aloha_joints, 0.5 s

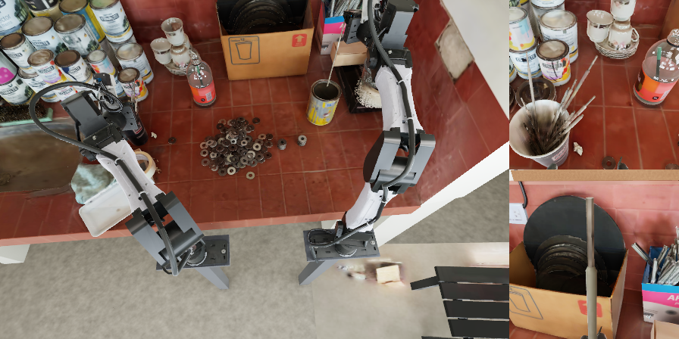R joints -10 100 101 -10 -26 -1, 538 -246 408, 95 30 -13, 29 -96 -5, 3. L joints 36 72 67 -27 32 16, 353 384 291, 89 1 -45, 3 -100 3, 33. Camera -198 44 902, 47 -1 -88, -5 -100 -2
[0.631, 1.262, 1.166, -0.463, 0.556, 0.282, 0.36, -0.177, 1.750, 1.765, -0.174, -0.462, -0.022, 0.03]

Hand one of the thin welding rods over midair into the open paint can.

[0.643, 1.283, 1.159, -0.440, 0.502, 0.289, 0.37, -0.162, 1.748, 1.802, -0.195, -0.470, -0.050, 0.00]
